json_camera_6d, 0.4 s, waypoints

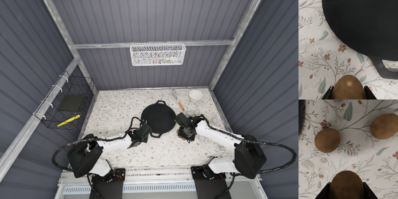R 241 254 836, 8 50 86, 93 27 -24, 41. L -49 248 882, 12 9 99, 97 19 -13, 41. Camera 890, -2 -64 -77
{"right": {"position": [0.241, 0.254, 0.836], "rotation": [0.352, -0.822, 0.448, 0.933, 0.269, -0.239], "gripper": 0.041}, "left": {"position": [-0.049, 0.248, 0.882], "rotation": [0.197, -0.978, 0.064, 0.973, 0.187, -0.132], "gripper": 0.041}}

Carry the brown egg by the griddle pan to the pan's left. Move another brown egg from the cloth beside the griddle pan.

{"right": {"position": [0.147, 0.267, 0.827], "rotation": [0.407, -0.797, 0.446, 0.911, 0.320, -0.260], "gripper": 0.038}, "left": {"position": [-0.134, 0.134, 0.966], "rotation": [0.132, -0.991, 0.039, 0.985, 0.126, -0.117], "gripper": 0.037}}
